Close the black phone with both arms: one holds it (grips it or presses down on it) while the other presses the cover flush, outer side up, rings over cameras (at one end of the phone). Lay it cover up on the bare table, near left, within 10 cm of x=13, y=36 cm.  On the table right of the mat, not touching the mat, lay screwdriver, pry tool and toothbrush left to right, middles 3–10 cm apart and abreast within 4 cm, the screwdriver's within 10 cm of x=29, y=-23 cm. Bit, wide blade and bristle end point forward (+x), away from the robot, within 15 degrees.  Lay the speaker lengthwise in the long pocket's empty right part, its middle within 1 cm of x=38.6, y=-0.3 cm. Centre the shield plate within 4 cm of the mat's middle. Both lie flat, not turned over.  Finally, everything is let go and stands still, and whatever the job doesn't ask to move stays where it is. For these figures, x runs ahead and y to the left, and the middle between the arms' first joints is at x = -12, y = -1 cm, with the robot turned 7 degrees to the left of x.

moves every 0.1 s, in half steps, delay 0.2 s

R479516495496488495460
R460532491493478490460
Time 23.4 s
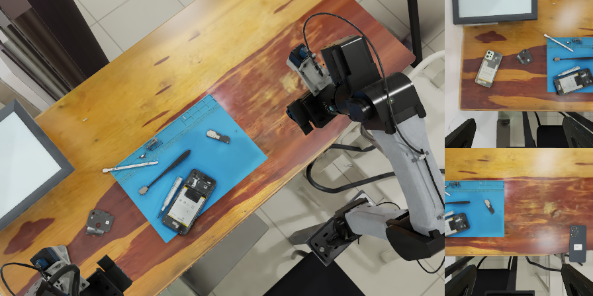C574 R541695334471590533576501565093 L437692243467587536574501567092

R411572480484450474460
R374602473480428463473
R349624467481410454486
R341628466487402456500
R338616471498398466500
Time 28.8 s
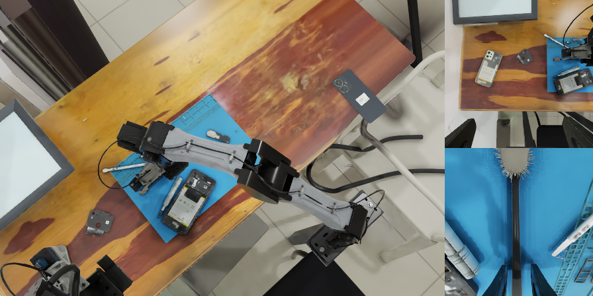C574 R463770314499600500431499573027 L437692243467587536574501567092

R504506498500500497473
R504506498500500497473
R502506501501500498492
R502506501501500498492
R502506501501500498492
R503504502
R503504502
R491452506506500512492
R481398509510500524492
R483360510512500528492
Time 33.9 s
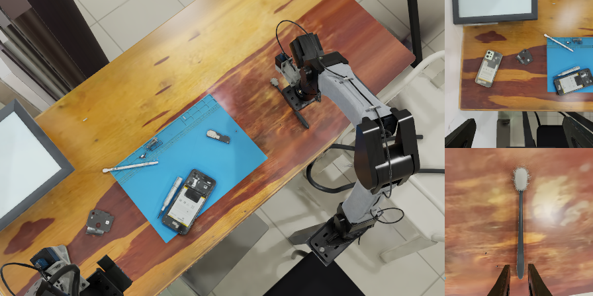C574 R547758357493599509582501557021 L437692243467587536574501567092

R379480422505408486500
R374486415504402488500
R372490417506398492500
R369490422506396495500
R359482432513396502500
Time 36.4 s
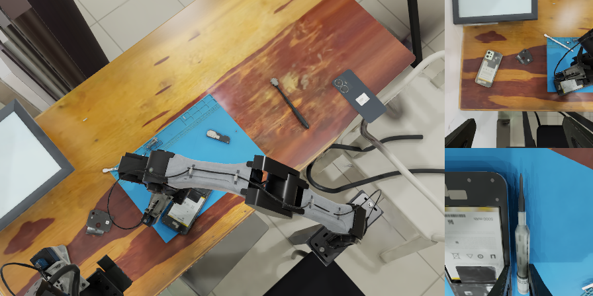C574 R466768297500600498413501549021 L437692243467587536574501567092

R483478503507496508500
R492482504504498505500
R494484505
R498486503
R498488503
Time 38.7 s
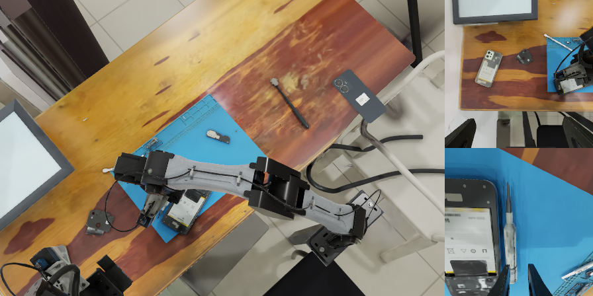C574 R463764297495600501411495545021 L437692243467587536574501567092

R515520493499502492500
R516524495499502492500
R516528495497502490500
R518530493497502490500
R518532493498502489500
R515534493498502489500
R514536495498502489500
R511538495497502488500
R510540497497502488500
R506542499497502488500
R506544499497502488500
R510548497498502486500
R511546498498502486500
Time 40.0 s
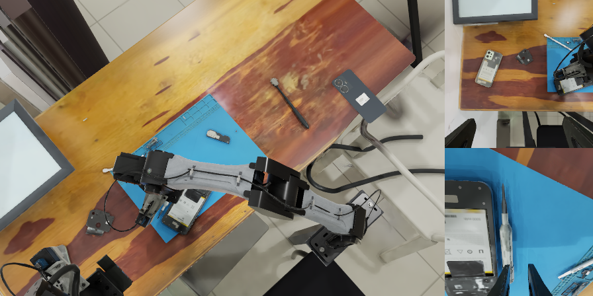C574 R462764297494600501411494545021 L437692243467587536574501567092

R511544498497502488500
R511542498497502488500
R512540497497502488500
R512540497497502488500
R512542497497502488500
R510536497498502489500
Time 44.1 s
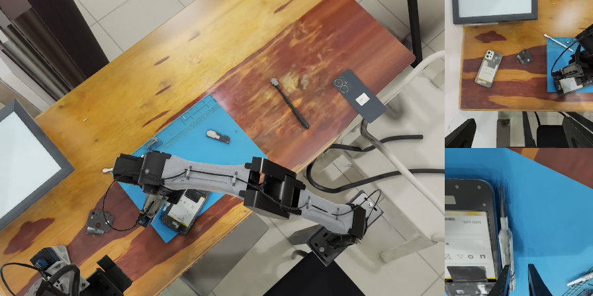C574 R463767297499600501412499547021 L437692243467587536574501567092

R485520507
R491518506
R482498507
R482496507
R482496507
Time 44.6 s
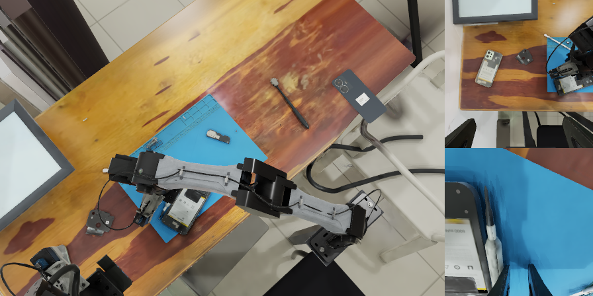C574 R461770298502600500412501547021 L437692243467587536574501567092

R487496508
R487496508
R487470508500496510500
R484446508501496516500
R487434508502496514500
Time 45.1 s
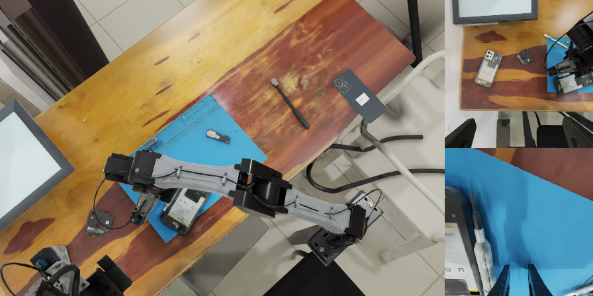C574 R459770298502600500412501547021 L437692243467587536574501567092

R486420509502496514500
R484420508501496513500
R483430510500498510500
R497458500500498510500
R509490494500498510500
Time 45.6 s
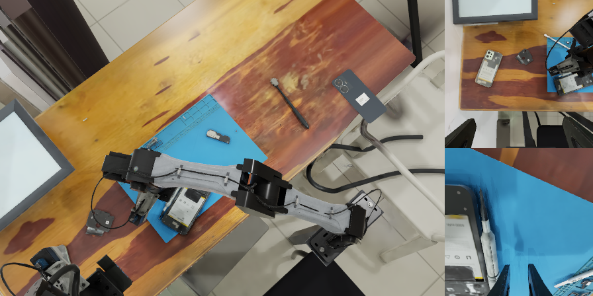C574 R459765298502600500412501547021 L437692243467587536574501567092

R525498486499498509500
R523470482501498516500
R509448487503498517500
R504448491501498513500
R496450492501498513500
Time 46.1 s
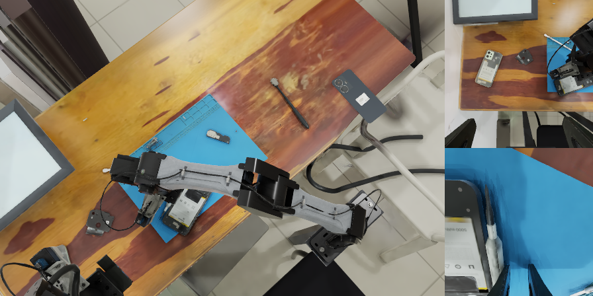C574 R462770298501600501412501547021 L437692243467587536574501567092

R493450492501498513500
R492450494501498513500
R490448493501498513500
R490452493501498513500
R492464494500498510500
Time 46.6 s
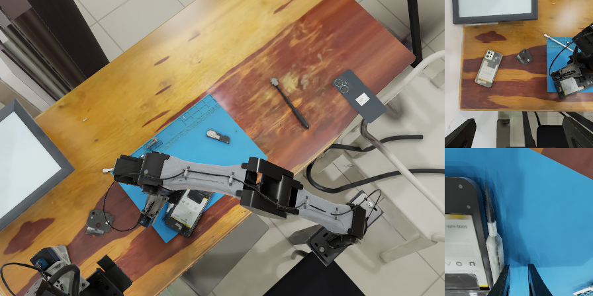C574 R464769297500600501412500547021 L437692243467587536574501567092

R494480495
R498498496
R500506497
R498504499
R500504500
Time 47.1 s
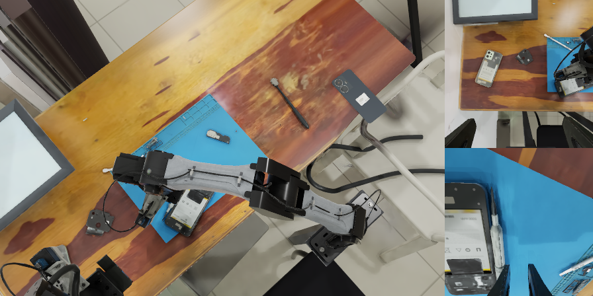C574 R462763297495600501412495546021 L437692243467587536574501567092

R500504500
R500504500
R500504500
R500504500
R500504500
R500504500
R500504500
R500504500
R500504500
R500504500
R500504500
hold
hold
hold
R500504500500500500540
R500504500500500500540
R500504500500500500520
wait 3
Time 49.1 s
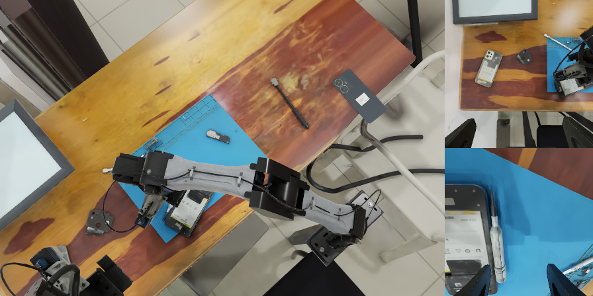C574 R462763297495600501412495546062 L437692243467587536574501567092

R503504500
R504508501500500497500
R506512499499500494500
R507520500499500494500
R507524500499500492500
R508524499499500492500
R508524499499500492500
R506518499
R504514501
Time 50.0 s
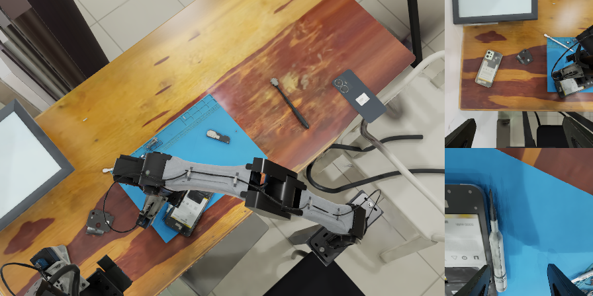C574 R463767297498600500411498546063 L437692243467587536574501567092

R506512499499500494500
R506514499
R506512499
R504512501
R506512499
R506512499
R506512499
R504512501
R503512500
R503512500
R502504501500500500500
R499496502
R502496501
R499496502
R499496502
R499496502
R499496502
R499496502
R499496502
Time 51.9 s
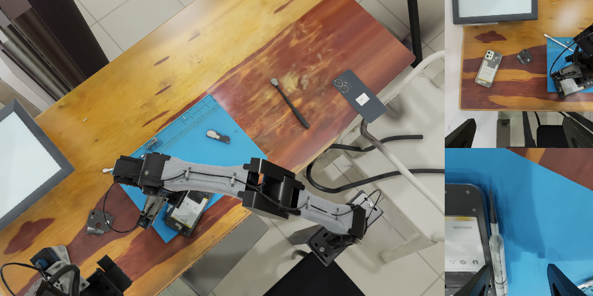C574 R463768296499600500411499546063 L437692243467587536574501567092

R499496502
hold
R497496500
R497496500
R497496500
R497496500
R497496500
R497496500
R497496500
R497496500
R497496500
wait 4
R500502500500500500460
R502504501500500500460
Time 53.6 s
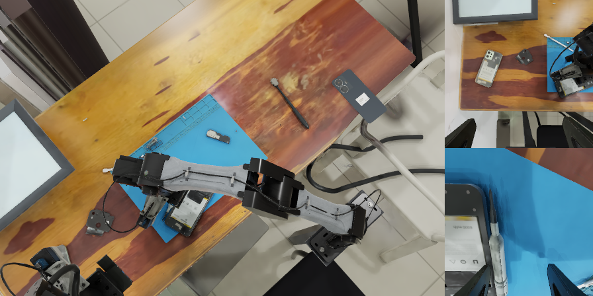C574 R463768296499600500411499546063 L437692243467587536574501567092

R504510501500500497480
R506514499
R506518499
R508522499499500494500
R508524499
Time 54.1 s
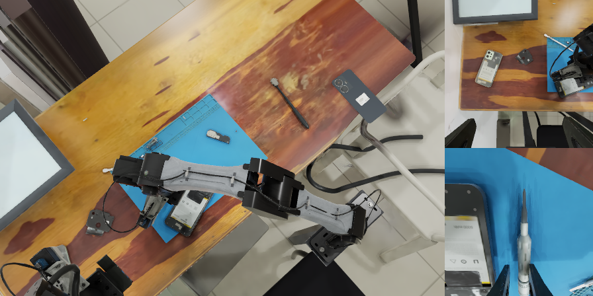C574 R463768296500600500411500546022 L437692243467587536574501567092

R508524499499500494500
R508520499
R507516500
R508516499
R508514499
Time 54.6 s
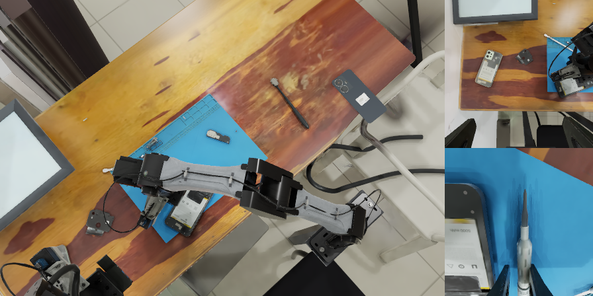C574 R463770296501600500411501546022 L437692243467587536574501567092

R508514499
R510516500
R510514500
R511514498
R508512499
R508510499
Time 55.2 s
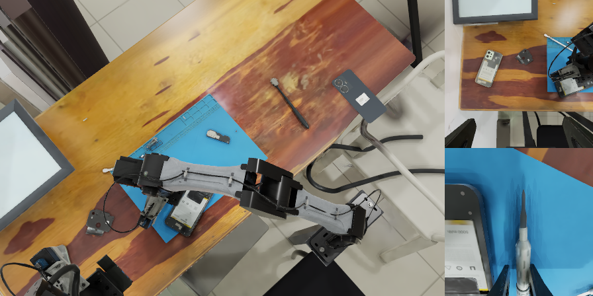C574 R463770296500600500411501546022 L437692243467587536574501567092

R508510499
R508510499498500496478
R508510499498500496478
R510510497499500494488
R510510497499500494488
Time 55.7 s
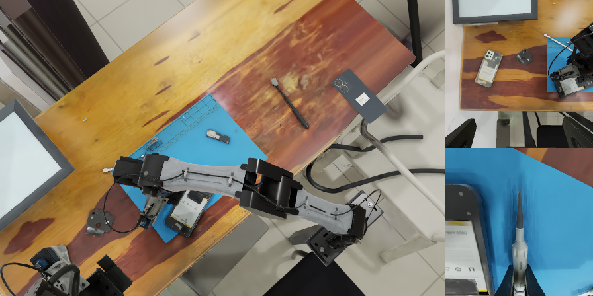C574 R463770296500600500411500546013 L437692243467587536574501567092

R508510499499500494488
R507510500
R506510499
R494456501503500510490
R482402504505500524490
R480366503506500529490
R474330506507500535490
R482348514506510532490
R487384521504518528490
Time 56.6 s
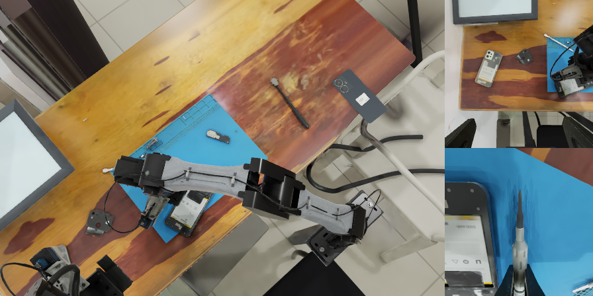C574 R464766296500600500411500546013 L437692243467587536574501567092

R529412546501550518490
R568424567496580512490
R597436595496610509490
R603440610499626512490
R603450610502632514490
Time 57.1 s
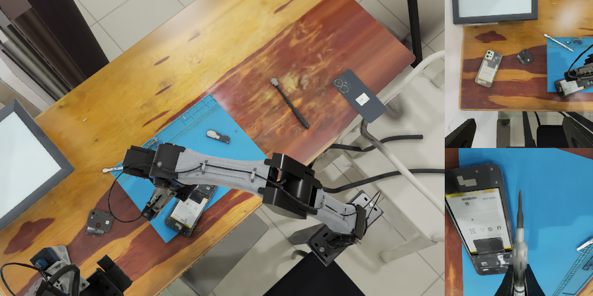C574 R473757301499600500423500564013 L437692243467587536574501567092

R600458607507634515490
R599460609510634520490
R598460613515634521490
R600456617515634523490
R599452619518634526490
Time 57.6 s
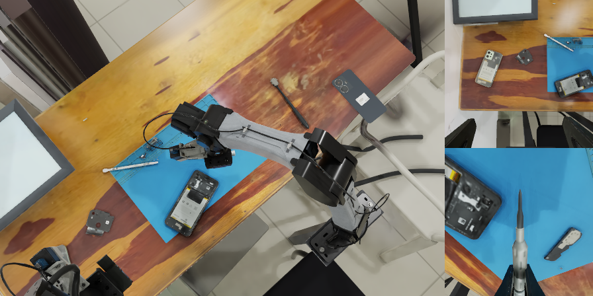C574 R497759321501600499494501600013 L437692243467587536574501567092

R596462609516626522490
R589474599513618519490
R570504573507592510490
R554528552500568503490
R530538527498542496490
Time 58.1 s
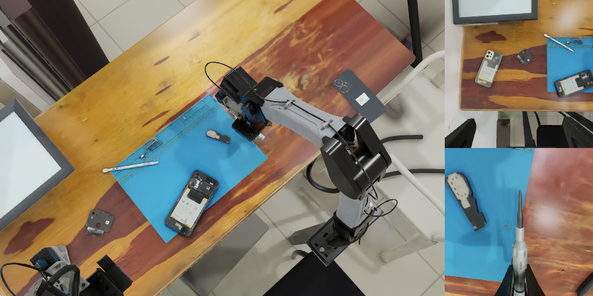C574 R519761339496600504566500575013 L437692243467587536574501567092

R522550511493524490490
R514532508496516492490
R507510515502512497490
R504500518506510499490
R504498518506508499490
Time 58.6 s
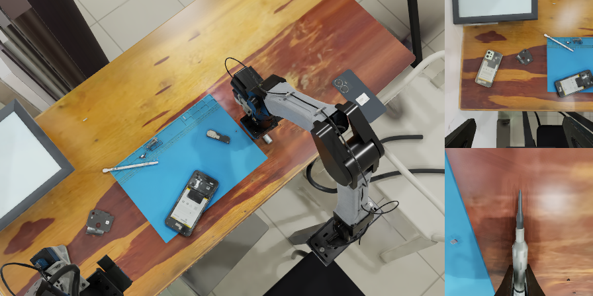C574 R525771341502600497580500560013 L437692243467587536574501567092

R504498518506508499490
R504498518506508499490
R504498518506508499490
R504498518506508499490
R504498518506508499490
R504498518506508499490
R504494508506508499516
R504490498506508499516
R496446509517508510513
R493402527530508517500
R485374534538506523500
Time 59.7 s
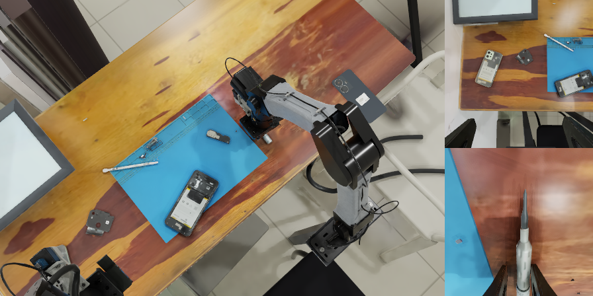C574 R524771340500600496581502559027 L437692243467587536574501567092

R479358542541506525500
R465398524530498517500
R450440508517490507500
R402464488509472504500
R363472477508458503500
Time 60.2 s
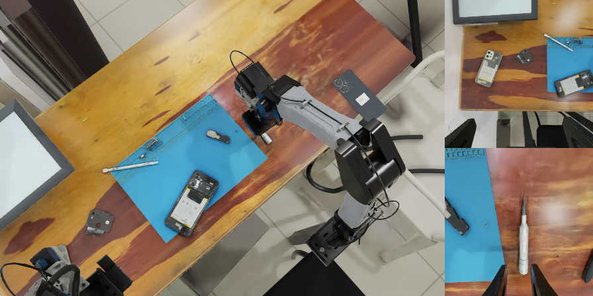C574 R522758340492599507580503560028 L437692243467587536574501567092

R339480467504448505500
R332482462501442506500
R328480464499442512500
R324480463498440516500
R319482463500438520500
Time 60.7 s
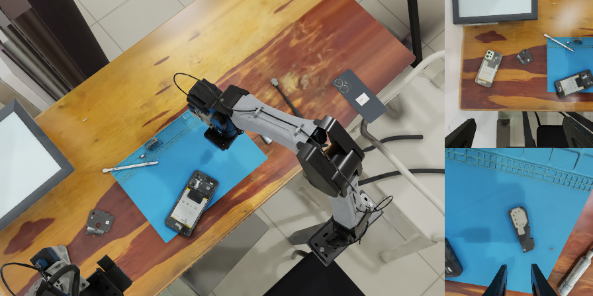C574 R496761330495600499557504582028 L437692243467587536574501567092

R316484460501436526500
R315480459511436545500
R313472458519434566500
R329458460521438570500
R348454461519442566500
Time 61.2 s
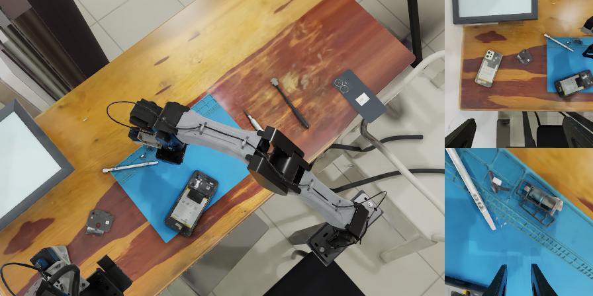C574 R461767321484599494518509598028 L437692243467587536574501567092

R391462470515456548500
R422466478511468533500
R453468490507482520500
R461462499506490519500
R466454502505494516500
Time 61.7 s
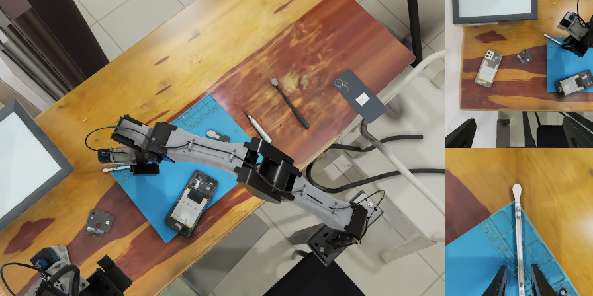C574 R439768314457590492487502599028 L437692243467587536574501567092

R470450503504496515500
R472452504504498515500
R472452504504498515500
R473452503505500514500
R475454504505500514500
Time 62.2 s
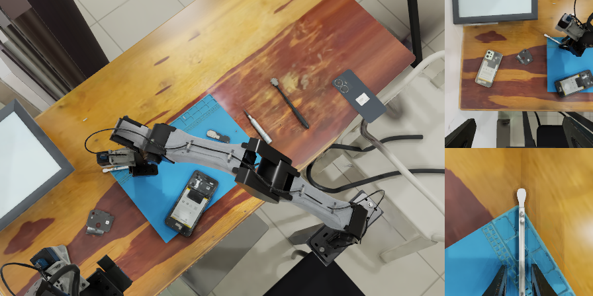C574 R438769313456589491483501599028 L437692243467587536574501567092

R482464501503500510500
R490472500502500507500
R494476501
R497482500
R497482500
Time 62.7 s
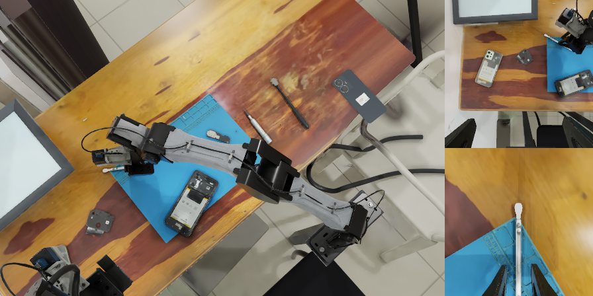C574 R435765314452587492483499599028 L437692243467587536574501567092

R497484500
R499484502
R499484502
R499486502
R502492501
hold
R503504500
R503506500
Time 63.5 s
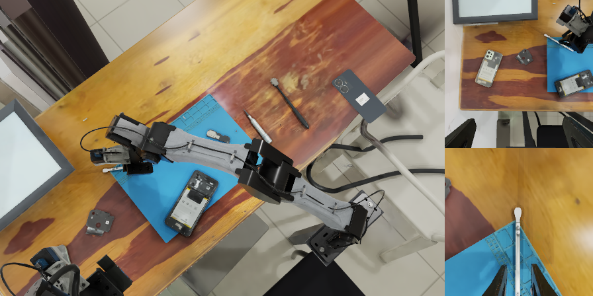C574 R434762314450586493483498599028 L437692243467587536574501567092

R503506500
R503506500
R503506500
R503506500
R503506500
R503506500
R502516501498500496494
R502528501498502493494
R503538502498500493500
R502548501498500493500
R502552501497500490500
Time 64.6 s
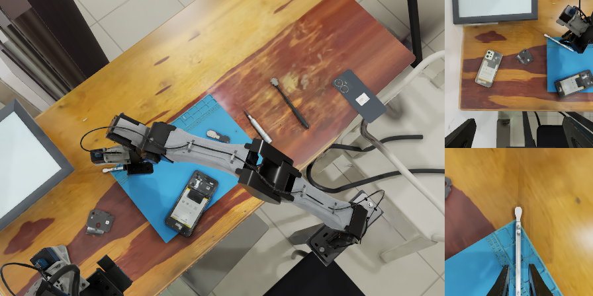C574 R434762314451587493483498599022 L437692243467587536574501567092

R504558501497502490500
R504558501497500490500
R506558502497500490500
R504558501497500490500
R504556501497502490500
R504554501497502490500
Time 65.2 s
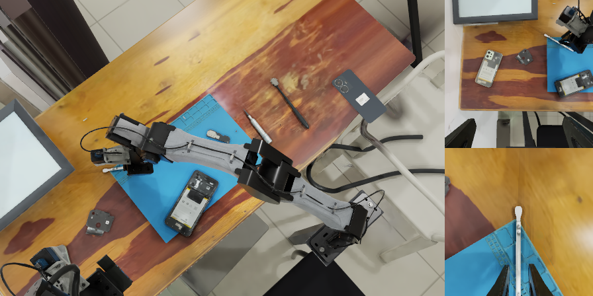C574 R434763314451587493483499599022 L437692243467587536574501567092

R504550501497500490500
R504550501497500490500
R504542501498500493500
R503522502
R500508503
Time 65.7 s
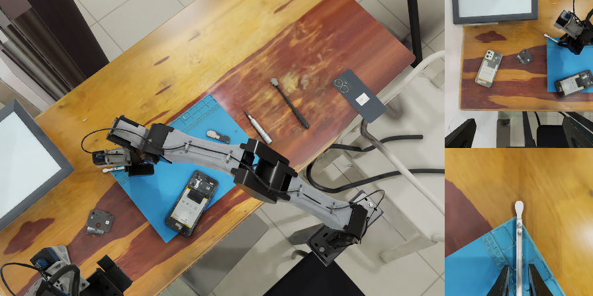C574 R435768313454588492483500599022 L437692243467587536574501567092

R500508503
R500508503
R502508501
R502508501
R502508501501502498478
R502508501501502498478
